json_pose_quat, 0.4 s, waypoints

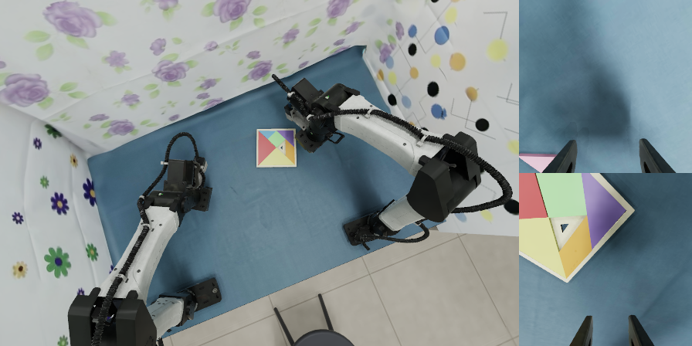R 302 -202 90, -2 -1 -100, 35 -94 1, 30. L 285 172 36, 17 -11 -98, -54 -84 0, 53. Camera 141 25 807, 18 -7 -98, -36 -93 0
{"right": {"position": [0.302, -0.202, 0.090], "rotation": [0.005, 0.984, 0.176, -0.011], "gripper": 0.030}, "left": {"position": [0.285, 0.172, 0.036], "rotation": [0.028, 0.955, -0.281, 0.095], "gripper": 0.053}}

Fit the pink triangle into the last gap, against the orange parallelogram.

{"right": {"position": [0.271, -0.227, 0.098], "rotation": [0.003, 0.989, 0.149, -0.006]}, "left": {"position": [0.289, 0.213, 0.060], "rotation": [0.008, 0.992, -0.102, 0.077], "gripper": 0.054}}
